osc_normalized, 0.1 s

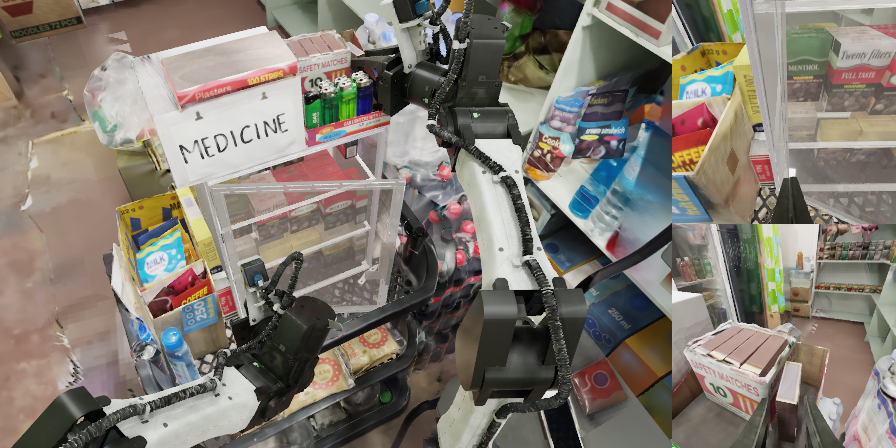R 475 -242 438, 86 49 -10, 49 -87 -1, 25. L 325 -15 158, 95 13 -27, 13 -99 -2, 0. Camera -127 -4 855, 60 -20 -77, -30 -95 1

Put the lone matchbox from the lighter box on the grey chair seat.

[0.000, 0.000, 0.000, 0.000, 0.000, 0.000, 0.49, 0.000, 0.000, 0.000, 0.000, 0.000, 0.000, 1.00]
